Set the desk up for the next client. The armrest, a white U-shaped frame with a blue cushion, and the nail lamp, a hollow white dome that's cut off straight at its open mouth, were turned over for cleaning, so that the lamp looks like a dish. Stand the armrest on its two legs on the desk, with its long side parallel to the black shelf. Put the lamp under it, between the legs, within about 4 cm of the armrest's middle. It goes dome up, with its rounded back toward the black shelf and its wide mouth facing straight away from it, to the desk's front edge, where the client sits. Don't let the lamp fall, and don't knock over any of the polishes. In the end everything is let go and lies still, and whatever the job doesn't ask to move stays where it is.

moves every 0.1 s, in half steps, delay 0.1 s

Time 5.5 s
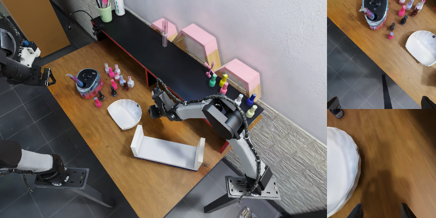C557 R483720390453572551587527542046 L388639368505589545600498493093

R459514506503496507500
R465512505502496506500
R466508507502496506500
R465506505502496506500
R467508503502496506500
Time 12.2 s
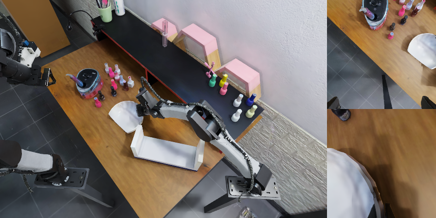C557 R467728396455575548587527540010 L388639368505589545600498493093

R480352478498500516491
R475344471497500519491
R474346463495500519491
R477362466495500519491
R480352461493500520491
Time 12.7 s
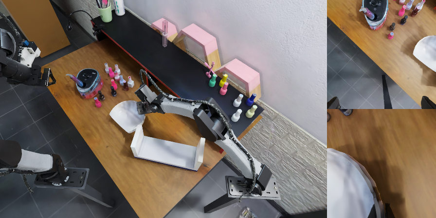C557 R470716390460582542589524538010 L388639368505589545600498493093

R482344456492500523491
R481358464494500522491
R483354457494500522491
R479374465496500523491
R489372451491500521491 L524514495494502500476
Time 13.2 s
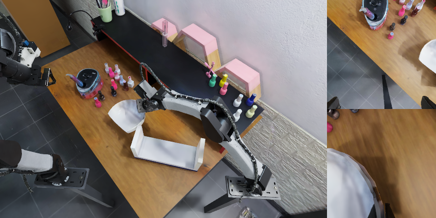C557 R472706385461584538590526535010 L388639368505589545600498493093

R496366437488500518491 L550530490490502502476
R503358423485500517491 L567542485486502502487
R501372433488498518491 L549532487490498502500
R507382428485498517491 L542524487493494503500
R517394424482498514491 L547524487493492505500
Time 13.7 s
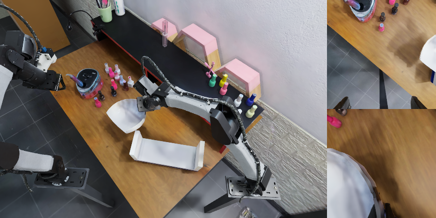C557 R474693376461586533590529532010 L399646367507593536599497489070

R525398414480500510491 L563532485489496505500
R517408426483500511491 L545524488493494503500
R519404425486500512491 L541528490491492504500
R525404425484502513491 L546538492487492505500
R536402418483504511491 L563546490485496506500
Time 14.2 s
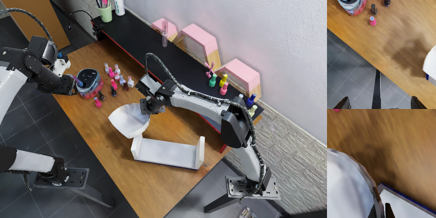C557 R480687366465590525592528529010 L410650364507595531599497487070

R524408432486504514491 L545538493487494505500
R525410429487504516491 L542536492490492506500
R532418424485504515491 L546536490490492506500
R543422415483504511491 L561544486485496506500
R530424431486504514491 L546538490487496505500
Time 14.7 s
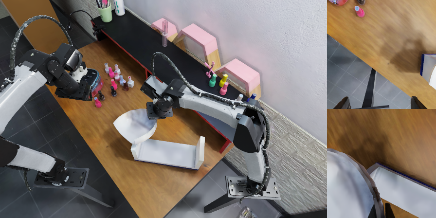C557 R490680353469594517593527523010 L424659362505598521599498485070

R530424431486504514491 L544538491487494505500
R535430427484504513491 L549538489487496505500
R548434418482504509491 L563544485483498507500
R538438428485504511491 L547536489487496505500
R538438428485504511491 L549532489489496505500
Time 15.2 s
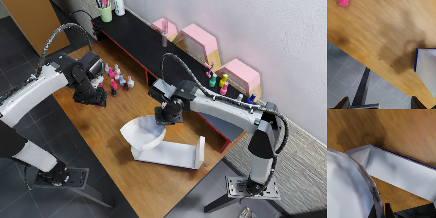C557 R499675342472595510595526519010 L435667360502599511599500483070

R543442426482506509491 L556528488488496503500
R555446417481506508491 L569534485486498502500
R542448429484504509491 L556528490487498501500
R544448428484506509491 L554526489487498501500
R548452427481506508491 L559526487487498501500
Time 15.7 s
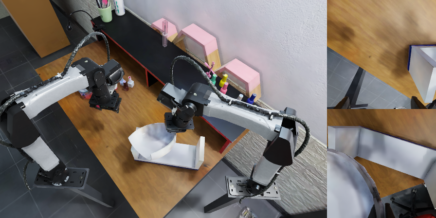C557 R508671333475597504596524515010 L446674358500600504599501483070

R561456417480508504491 L573532483486500502500
R549458428483506505491 L556528484486500502500
R551458429483506505491 L556528484486498502500
R557464427480506504491 L558528483486498502500
R565468422479508502491 L568532481484500502500
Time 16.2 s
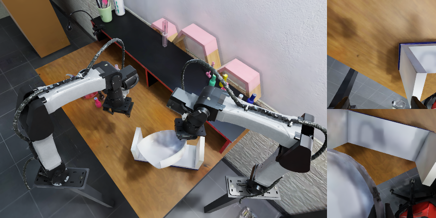C557 R518668323479598498597521510010 L458681357499600497598500482070

R553468429482506503491 L554530478484500504500
R547470435483506505491 L542524481484498504500
R539474443484506504491 L534518482486498503500
R539478447484506504491 L532514483486498503500
R533478450486504503491 L525516477487500505500
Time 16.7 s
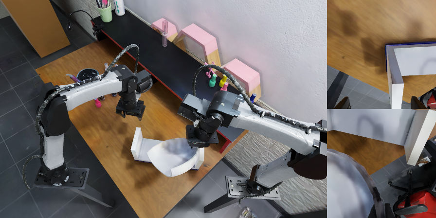C557 R528667315483598492598518506010 L469687356500600491598498480070

R529478454487504505491 L519514477486500508500
R524480458488504507491 L511510478488500507500
R523480460488504507491 L507508480488500507500
R522480463488504507491 L504508479489500509500
R520480464490504506491 L507508480489500509500
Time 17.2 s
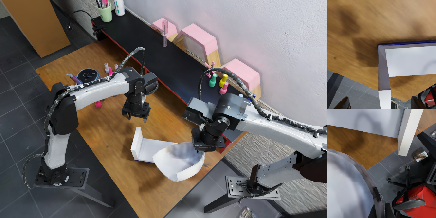C557 R532667312485598490599516504010 L473689355500599488598497480070

R519480462490504506491 L507510480489500509500
R516480465490502506491 L500508478490500508500
R511480469490502508491 L494504479490498508500
R508480473490502508491 L492500481492498507500
R507482475491502510491 L491500482492498507500
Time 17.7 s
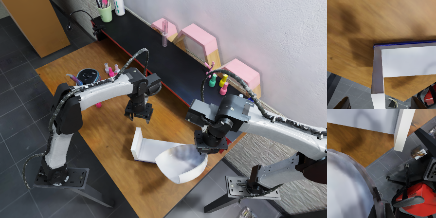C557 R534667310486598489599515503010 L476690355500599487598497480070

R507482475491502510491 L491500482492500507500
R505480476493502509491 L491500482492500507500
R504480477493502509491 L491500482492500507500
R504480477493502509491 L491500482492500507500
R504480477493502509491 L491500482492500507500
R504480477493502509491 L491500482492500507500
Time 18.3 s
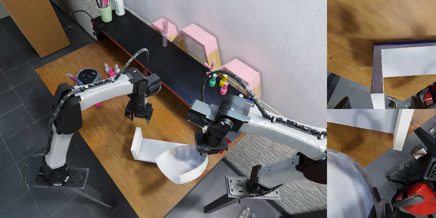C557 R534667310486598488599515503010 L476690355500599486598497480070

R504480477493502509491 L492500486494500507500
R504482479493502509491 L494502490496500506500
R503488486493500505491 L496502495
R501496493 L497500497
hold
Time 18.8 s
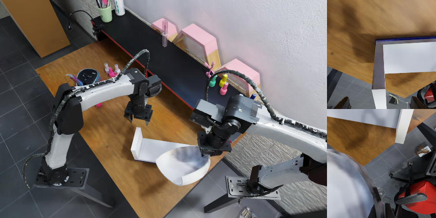C557 R535664307482597486598519502010 L475690353497599484598499480070

hold
hold
hold
hold
hold
hold
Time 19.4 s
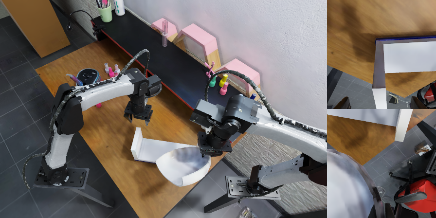C557 R535664307482597485598519502010 L475690352497599484598500480070

hold
hold
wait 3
L491506478500494500500
L483510453502490499500
L482530451502490499500
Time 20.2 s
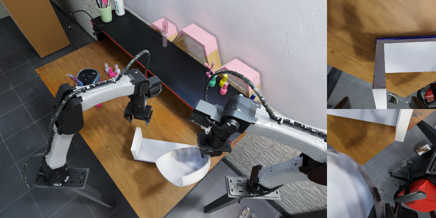C557 R535664306482597485598518502010 L473693349493598481598503482070

L496526469507492491500
L510522494511492485500
L512514504509494485500
L515510505507496486500
L515506505508498488500
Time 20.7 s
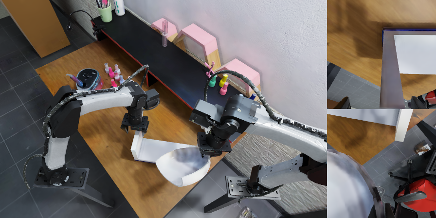C557 R535664306482597484598518502010 L471700344493598482599504485070

L509510501506498489500
L506510500505500491500
L507504501505500491500
L508500503505500491500
L506504500505500491500
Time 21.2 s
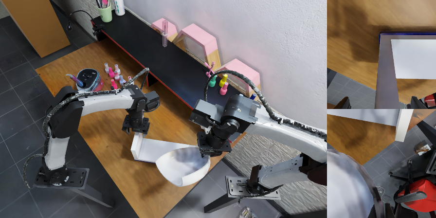C557 R535664307482597485598519502010 L471703344495598483599503485070

L502510499504500494500
L502508499504500494500
L505500502503500492460
L505498502504500494460
L503496501502500495460
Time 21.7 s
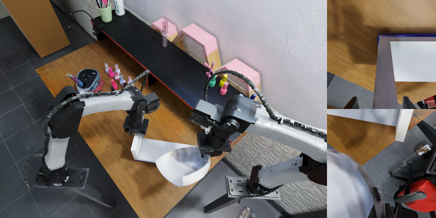C557 R535664307482597485598519502010 L471705344495598483599502485031

L502496499502498495469
L498496501503500497478
L496496500503500497486
L496496500503500497486
L496496500503500497486
L496496500
L496496500
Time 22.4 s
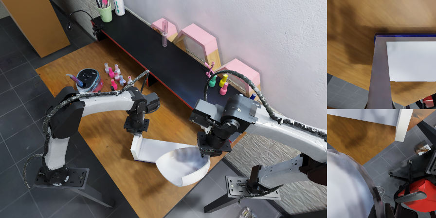C557 R535664307482597485598519502010 L472705343497598483599501486015

L496496502
L496496502
L497496503
L497496503
L496496502
L497496503
L497496503
L497496503
L497496503
L497496503
L497496503
L491474495514502498490
L486452486528502495490
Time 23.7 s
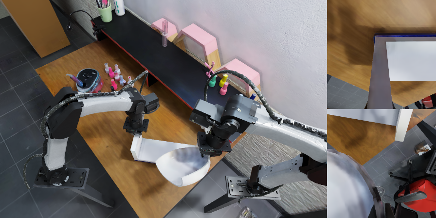C557 R535664307482597485598519502010 L472705343498599484599500486015

L482442482543502493490
L488434481550500490490
L496442484553498487490
L507450491554496480490
L513458495557494477490
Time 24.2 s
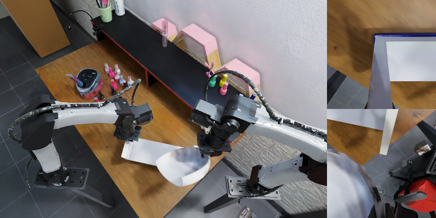C557 R535664307482597485598519502010 L464699336495600507598506482015

L515462500561494475490
L517466504565492474490
L516470508567490473490
L513474512569488472490
L511478515571488473490
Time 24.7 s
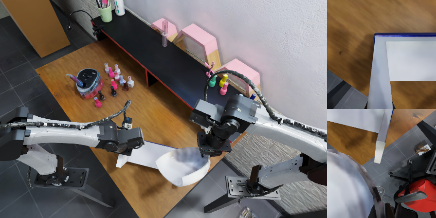C557 R535664307482597485598519502010 L460699327502594534597506478015

L508484520574486474490
L505486524576486473490
L502494527578484475490
L499498529580484474490
L499510529579484476490
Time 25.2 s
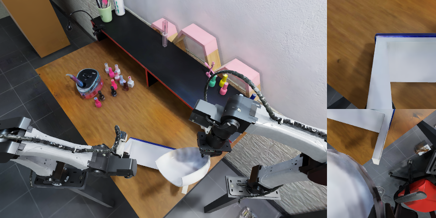C557 R535664307482597485598519502010 L458703321512579560597503477015

L497520525575484478490
L496508528558486483490
L500500500500500500490
L500500500500500500490
L500496500494502502490
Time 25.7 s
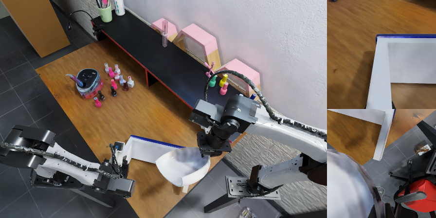C557 R535664307482597485598519502010 L458707320515564575598500479015

hold
hold
hold
L497510486502500504507
L492522471
L489534461
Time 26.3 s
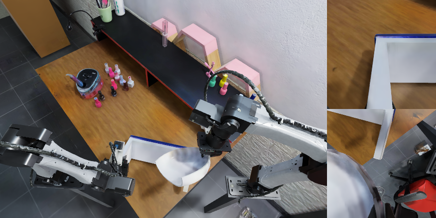C557 R535664307482597485598519502010 L458707320516564575598500479015

L485544452
L485552452495498504500
L484558450491496506500
L486562454490496506500
L486562456488496507500
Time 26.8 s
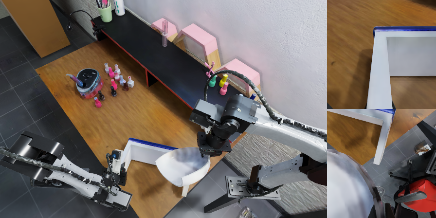C557 R535664307482597485598519502010 L457712314518560578598500478015

L486562460487496505500
L489560461486494503500
L492550469484494504515
L493542477485494506515
L497526486490494502509
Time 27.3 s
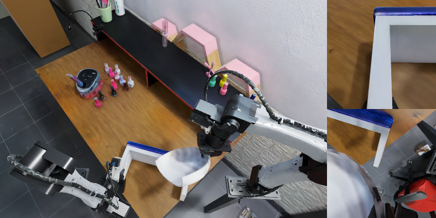C557 R535664307482597485598519502010 L455719308516562577598502478024

L501516491496496500500
L503512492
L502512495
L502510495499498498540
L502510495499498498540
